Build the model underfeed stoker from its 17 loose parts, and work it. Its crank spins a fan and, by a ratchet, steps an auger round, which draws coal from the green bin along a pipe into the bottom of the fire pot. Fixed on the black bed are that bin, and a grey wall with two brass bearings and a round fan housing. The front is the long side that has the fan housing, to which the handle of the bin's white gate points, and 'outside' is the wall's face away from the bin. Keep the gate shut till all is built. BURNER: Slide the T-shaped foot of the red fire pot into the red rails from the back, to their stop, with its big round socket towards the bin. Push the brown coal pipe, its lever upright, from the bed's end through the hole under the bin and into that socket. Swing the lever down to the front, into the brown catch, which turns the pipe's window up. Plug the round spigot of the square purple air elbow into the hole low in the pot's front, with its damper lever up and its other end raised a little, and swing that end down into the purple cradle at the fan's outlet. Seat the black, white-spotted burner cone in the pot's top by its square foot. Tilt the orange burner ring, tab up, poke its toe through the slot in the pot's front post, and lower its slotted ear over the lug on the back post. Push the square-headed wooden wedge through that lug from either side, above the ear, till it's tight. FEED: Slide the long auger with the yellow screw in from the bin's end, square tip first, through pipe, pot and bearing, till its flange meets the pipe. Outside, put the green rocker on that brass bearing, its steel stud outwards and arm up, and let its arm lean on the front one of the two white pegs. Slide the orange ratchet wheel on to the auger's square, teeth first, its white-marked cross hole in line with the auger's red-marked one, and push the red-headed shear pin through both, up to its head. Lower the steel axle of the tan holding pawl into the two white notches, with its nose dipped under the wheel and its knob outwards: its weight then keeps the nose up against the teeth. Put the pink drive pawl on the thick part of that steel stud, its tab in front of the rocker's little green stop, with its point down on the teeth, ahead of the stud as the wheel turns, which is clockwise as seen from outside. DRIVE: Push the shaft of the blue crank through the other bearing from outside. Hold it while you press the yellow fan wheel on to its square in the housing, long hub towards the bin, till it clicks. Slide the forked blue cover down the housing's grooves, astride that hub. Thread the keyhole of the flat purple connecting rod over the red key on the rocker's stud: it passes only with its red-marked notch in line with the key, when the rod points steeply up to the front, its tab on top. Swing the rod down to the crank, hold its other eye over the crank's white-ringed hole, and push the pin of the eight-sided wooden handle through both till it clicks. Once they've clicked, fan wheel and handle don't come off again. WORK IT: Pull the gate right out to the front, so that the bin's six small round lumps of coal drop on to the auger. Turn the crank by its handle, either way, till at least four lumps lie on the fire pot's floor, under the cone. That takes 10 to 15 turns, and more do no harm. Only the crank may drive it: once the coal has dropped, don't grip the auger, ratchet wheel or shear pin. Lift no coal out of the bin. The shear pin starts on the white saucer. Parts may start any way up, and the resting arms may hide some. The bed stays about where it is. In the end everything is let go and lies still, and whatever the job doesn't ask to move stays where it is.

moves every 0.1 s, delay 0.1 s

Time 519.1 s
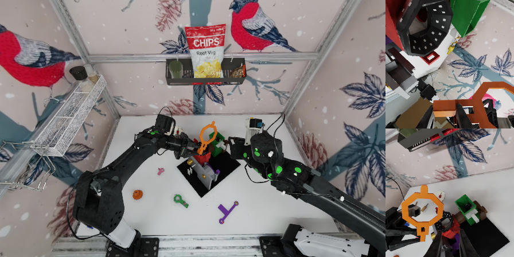C550 R537626346471544585593535513022 L508646346590543502535424555025

R530500488487493487500 L491504512521501505490
R534497488486494489500 L490503513522501505490
R535500486484493490500 L491503514524501505490
R532501488484495491500 L491503513522501505490
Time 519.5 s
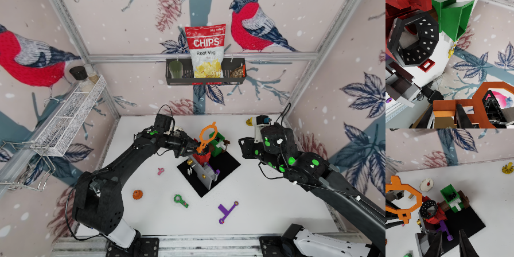C550 R549627344476559577596524512022 L507646348589544507538417540025

R532501487483495493500 L491502513523501505490
R531504486481495495500 L491501514523501505490
R533504487482496496500 L490501514523501505490
R534501486482498499500 L490500515524501506490
